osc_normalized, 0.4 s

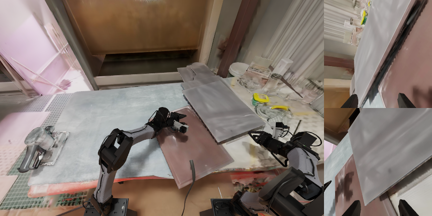R 306 -459 182, 80 34 -49, -8 -74 -66, 48. L 439 -103 145, 37 -88 -30, -45 11 -89, 50. Camera -54 19 825, 66 2 -75, 1 -100 -2

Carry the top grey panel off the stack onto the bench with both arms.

[0.124, -0.284, -0.068, 0.295, 0.036, -0.145, -0.05, 0.047, -0.176, -0.069, -0.089, -0.203, -0.114, -0.16]
